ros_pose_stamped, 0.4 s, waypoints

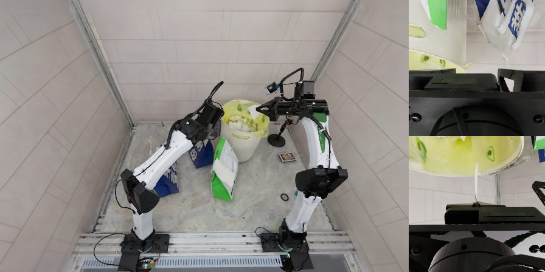R 463 -202 402, 50 75 -43, -82 57 2, 0. L 410 23 346, 76 -17 -63, 15 98 -8, 62. Camera -131 56 899, 65 -1 -76, -1 -100 1
right_pose: {position: {x: 0.4626, y: -0.2016, z: 0.4022}, orientation: {x: -0.388, y: 0.752, z: 0.256, w: 0.466}}
right_gripper: {position: 0.0003}
left_pose: {position: {x: 0.4099, y: 0.0231, z: 0.3463}, orientation: {x: 0.052, y: 0.900, z: -0.070, w: 0.427}}
left_gripper: {position: 0.0616}

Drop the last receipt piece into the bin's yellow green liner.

right_pose: {position: {x: 0.4615, y: -0.2032, z: 0.4014}, orientation: {x: -0.393, y: 0.750, z: 0.257, w: 0.466}}
right_gripper: {position: 0.0000}
left_pose: {position: {x: 0.4275, y: 0.0431, z: 0.2998}, orientation: {x: -0.033, y: 0.921, z: 0.020, w: 0.387}}
left_gripper: {position: 0.0633}
